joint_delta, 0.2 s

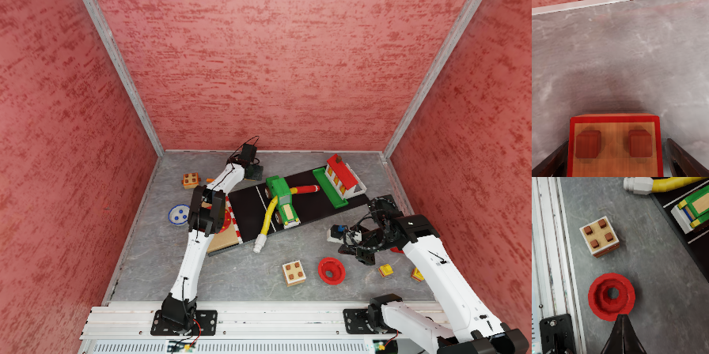R joints 11 60 57 -74 -30 -65, 164 -187 174, 10 52 -85, 98 -19 0, 0. L joints -18 149 128 -34 -6 -8, 606 118 18, 57 -8 -82, -15 -99 0, 83. Camera -119 58 886, 63 -1 -78, -1 -100 1

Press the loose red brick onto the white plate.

L499500500500500499460
